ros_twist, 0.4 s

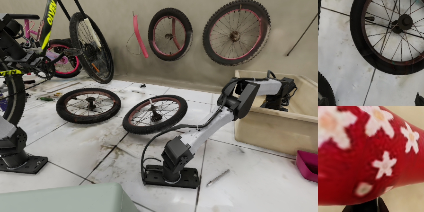R 336 -834 74, 28 -41 -87, -83 -55 -1, 23. L 274 356 327, 50 2 -87, 1 -100 -2, 92. Camera -331 -301 494, 87 9 -48, 10 -100 -1

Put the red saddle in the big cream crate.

right_twist: {linear: {x: -0.002, y: 0.001, z: -0.005}, angular: {x: 0.01, y: 0.01, z: 0.00}}
right_gripper: {position: 0.000}
left_twist: {linear: {x: 0.000, y: 0.000, z: 0.000}, angular: {x: 0.00, y: 0.00, z: 0.00}}
left_gripper: {position: 0.092}
